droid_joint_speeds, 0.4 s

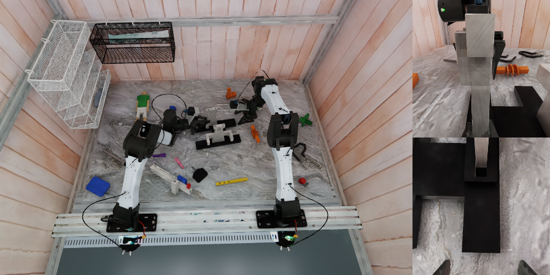R joints 4 149 137 -81 -36 -97, 480 -171 40, -9 58 -81, 99 17 1, 61. L joints -20 140 73 67 60 1, 449 -15 71, 17 -99 -1, -99 -17 0, 12. Camera -148 -5 966, 49 0 -87, -2 -100 -1

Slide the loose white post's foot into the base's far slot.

[0.00, 0.01, 0.02, -0.02, 0.00, 0.00, 0.33, 0.00, 0.00, 0.00, 0.00, 0.00, 0.00, 1.00]
